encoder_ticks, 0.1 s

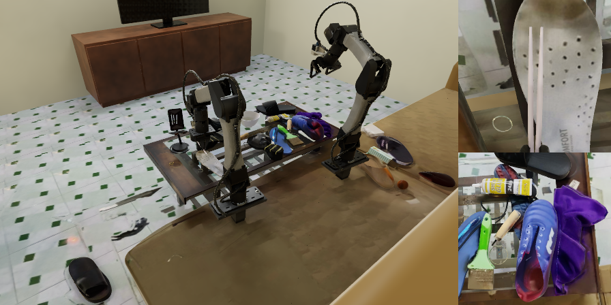R joints -12 78 99 -82 -7 -11, 287 -322 318, 49 2 -87, 1 -100 -1, 93. L joints 0 99 71 -63 0 4, 305 284 86, 0 0 -100, -7 -100 0, 7. Camera -754 717 826, 73 -39 -56, -47 -88 -1
1906,2937,3176,1113,1967,1922,93,2053,3171,2859,1335,2046,2099,7

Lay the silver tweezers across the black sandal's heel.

1906,2937,3176,1113,1967,1922,93,1908,3102,2858,1267,2046,2171,0
